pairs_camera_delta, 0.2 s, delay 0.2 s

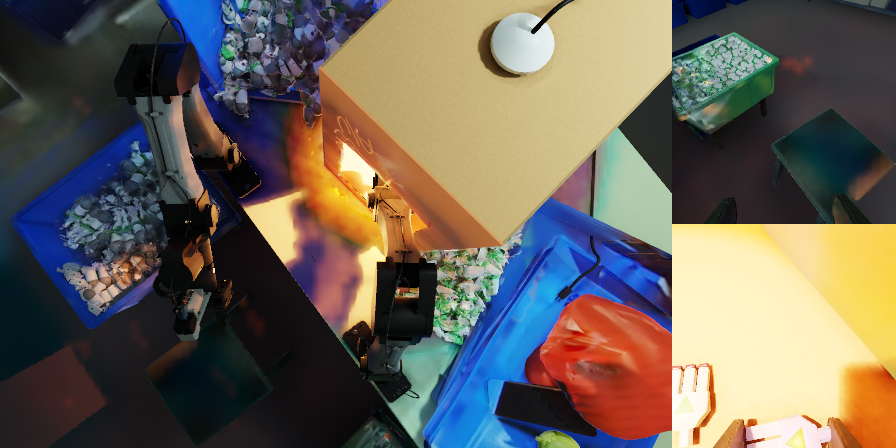R 235 -85 962, 74 -13 66, 22 97 -6, 47. L -260 207 788, 3 93 37, -100 4 1, 55. Camera 974, 0 -7 -100

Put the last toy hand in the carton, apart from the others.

R: position x=-1 y=-3 z=-14 rotation rx=+0.1 ry=+0.0 rz=+0.0 grip=+15 | L: position x=+0 y=+0 z=+0 rotation rx=-0.1 ry=-0.1 rz=-0.1 grip=+1
